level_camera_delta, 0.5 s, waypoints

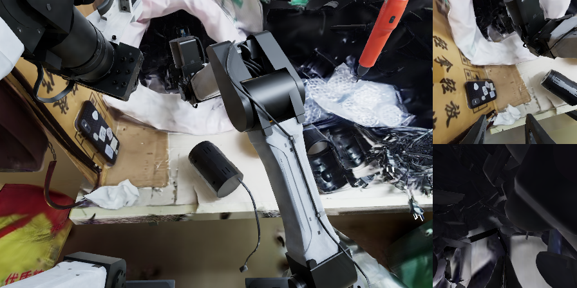R -71 497 687, -9 40 91, 99 -10 14, 3. L -149 276 347, 0 81 59, 94 20 -27, 46. Camera 552, 1 78 62, 100 -1 0

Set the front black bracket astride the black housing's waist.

R500492502502501501497 L500500500500500500499
